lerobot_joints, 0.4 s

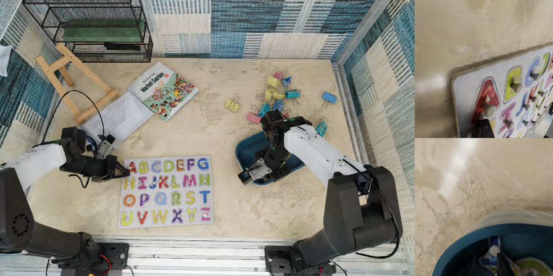R joints 14 100 64 -64 -10 -106, 239 -212 37, -24 12 -96, 85 51 -15, 20. L joints 11 97 46 -45 39 9, 248 243 18, 3 -65 -76, 6 -76 65, 0. Camera 47 -41 791, 40 2 -92, 2 -100 -1
{"right_j1.pos": 14.2, "right_j2.pos": 100.4, "right_j3.pos": 63.6, "right_j4.pos": -64.1, "right_j5.pos": -10.0, "right_j6.pos": -106.4, "right_grip.pos": 22, "left_j1.pos": 10.8, "left_j2.pos": 97.1, "left_j3.pos": 46.4, "left_j4.pos": -45.3, "left_j5.pos": 39.4, "left_j6.pos": 9.3, "left_grip.pos": 0}

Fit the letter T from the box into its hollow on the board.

{"right_j1.pos": 15.1, "right_j2.pos": 101.8, "right_j3.pos": 64.3, "right_j4.pos": -61.6, "right_j5.pos": -11.7, "right_j6.pos": -105.7, "right_grip.pos": 21, "left_j1.pos": 10.8, "left_j2.pos": 97.4, "left_j3.pos": 45.4, "left_j4.pos": -44.1, "left_j5.pos": 35.2, "left_j6.pos": 8.5, "left_grip.pos": 0}
